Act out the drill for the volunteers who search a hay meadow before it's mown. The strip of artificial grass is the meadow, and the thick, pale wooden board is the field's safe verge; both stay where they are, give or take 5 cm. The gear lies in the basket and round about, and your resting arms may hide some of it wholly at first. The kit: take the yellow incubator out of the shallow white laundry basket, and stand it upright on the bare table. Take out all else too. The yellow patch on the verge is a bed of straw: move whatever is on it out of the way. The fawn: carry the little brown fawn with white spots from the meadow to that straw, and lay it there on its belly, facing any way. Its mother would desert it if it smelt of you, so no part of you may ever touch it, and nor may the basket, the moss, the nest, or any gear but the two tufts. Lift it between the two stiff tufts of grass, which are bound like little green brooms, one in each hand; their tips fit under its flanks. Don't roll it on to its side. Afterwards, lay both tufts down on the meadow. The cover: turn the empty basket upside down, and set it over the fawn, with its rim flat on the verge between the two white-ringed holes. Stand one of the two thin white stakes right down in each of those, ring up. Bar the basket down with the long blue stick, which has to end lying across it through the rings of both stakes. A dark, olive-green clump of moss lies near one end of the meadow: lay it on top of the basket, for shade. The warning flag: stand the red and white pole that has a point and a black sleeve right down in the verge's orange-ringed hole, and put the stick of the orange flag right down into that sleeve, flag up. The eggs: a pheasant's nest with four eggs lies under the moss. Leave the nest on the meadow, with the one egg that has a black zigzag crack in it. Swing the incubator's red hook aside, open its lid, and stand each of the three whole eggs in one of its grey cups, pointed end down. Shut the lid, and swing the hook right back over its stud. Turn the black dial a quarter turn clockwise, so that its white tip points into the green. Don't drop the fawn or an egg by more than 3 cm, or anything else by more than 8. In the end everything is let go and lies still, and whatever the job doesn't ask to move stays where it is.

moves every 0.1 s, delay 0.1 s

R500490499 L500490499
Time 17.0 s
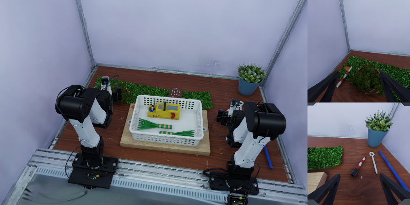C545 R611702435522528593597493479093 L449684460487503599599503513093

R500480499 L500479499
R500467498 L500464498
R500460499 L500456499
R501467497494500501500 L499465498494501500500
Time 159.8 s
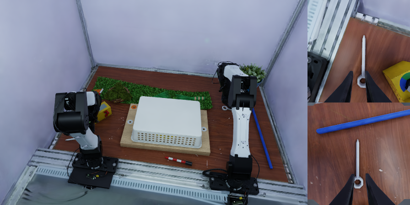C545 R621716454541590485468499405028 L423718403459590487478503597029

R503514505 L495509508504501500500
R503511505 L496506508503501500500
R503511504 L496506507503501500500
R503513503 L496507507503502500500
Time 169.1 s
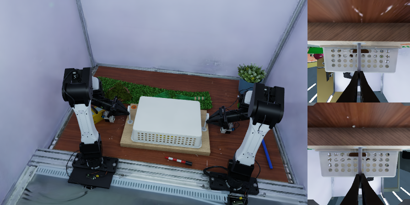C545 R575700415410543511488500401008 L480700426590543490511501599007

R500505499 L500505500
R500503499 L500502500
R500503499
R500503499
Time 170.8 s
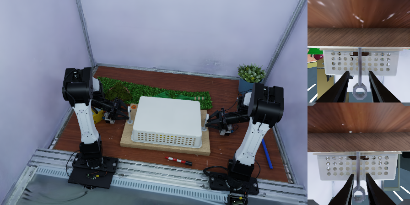C545 R574702414410542510488498401030 L480701425590543490511501599049

R502497503 L499498501
R502496503 L499498501
R501496503 L499498501
R501497502 L499498501
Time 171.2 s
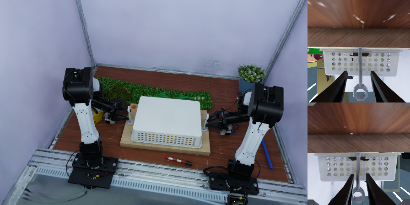C545 R575702414410543510488500401030 L480702425590543489511501599054

R500497500 L499498501
R500498499 L499498501
R509492498 L498487500
R518486497 L498477500
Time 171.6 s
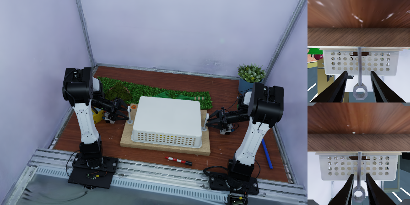C545 R575701414410543510489499401030 L480701426590543489511501599054

R530481496503500499494 L495461500501499501500
R538481493505499497494 L493450499502498502500
R540491490514496490500 L485440497508493507500
R539499490522492484500 L479438495512488512500
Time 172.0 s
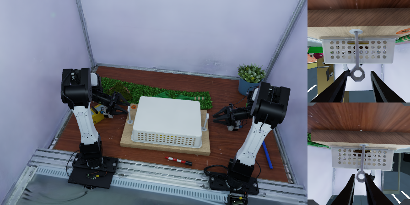C545 R587695416413546516486508401025 L478688428589545493510495599054

R538506491528489478500 L473439493516483518500
R541506495533487473500 L471443495517480521500
R544506499536485469500 L476460498511483518500
R546508502537483466500 L481475500506486514500
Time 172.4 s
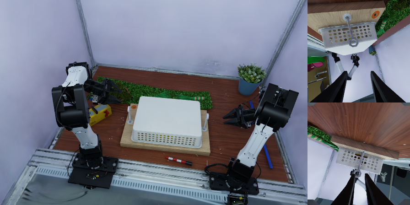C545 R599697413422559522498534406025 L470667426579558520496472596054

R547510503536481464500 L487492503500491508500
R549510504535480462500 L492500503499494505500
R550511504532478461500 L495500504500496503500
R550512504530478460500 L496499504502497502500
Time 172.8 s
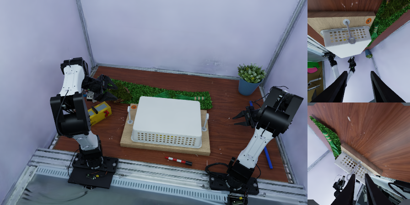C545 R612699414440573532528557422025 L468665425574563523492473596054

R550512504527476459500 L497498504502497502500
R551511504526476458500 L497498504503498501500
R553509505523475456500 L498497504503498501500
R555508506522474455500 L498497504503499501500
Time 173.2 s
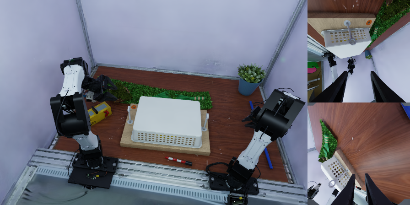C545 R625702414460583539562556445025 L467665426573564524491474596054

R556507507519473454500 L499498503
R557506507517473453500 L499499503
R555505507514474454500 L500499502
R554503508511476455500
